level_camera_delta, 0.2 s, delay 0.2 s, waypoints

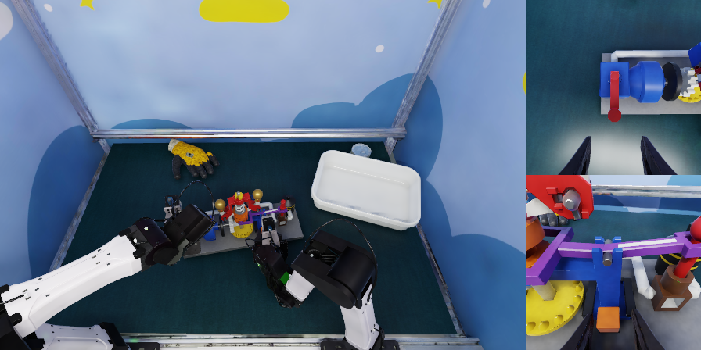R 9 840 459, -16 30 94, 99 1 17, 34. L -211 725 376, -10 82 56, 98 0 17, 46. Camera 883, 0 77 64, 100 0 0

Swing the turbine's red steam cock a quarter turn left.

R497500500500499500501 L499500501499500501501
